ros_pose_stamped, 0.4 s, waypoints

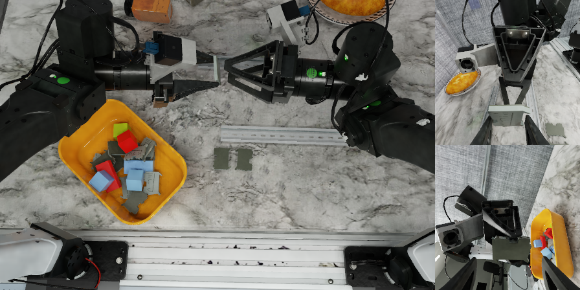R 280 0 223, 11 99 -2, 23 -5 -97, 69. L 283 37 218, 12 -96 -26, -97 -5 -24, 35. Camera 7 -6 712, 30 6 -95, 2 -100 -5
right_pose: {position: {x: 0.2802, y: -0.0005, z: 0.2234}, orientation: {x: -0.713, y: -0.044, z: -0.122, w: 0.689}}
right_gripper: {position: 0.0693}
left_pose: {position: {x: 0.2832, y: 0.0374, z: 0.2180}, orientation: {x: 0.523, y: -0.597, z: 0.503, w: 0.343}}
left_gripper: {position: 0.0351}

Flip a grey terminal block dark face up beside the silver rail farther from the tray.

right_pose: {position: {x: 0.2846, y: 0.0186, z: 0.2211}, orientation: {x: -0.717, y: -0.030, z: -0.129, w: 0.684}}
right_gripper: {position: 0.0692}
left_pose: {position: {x: 0.2836, y: 0.0376, z: 0.2175}, orientation: {x: 0.525, y: -0.596, z: 0.503, w: 0.341}}
left_gripper: {position: 0.0226}
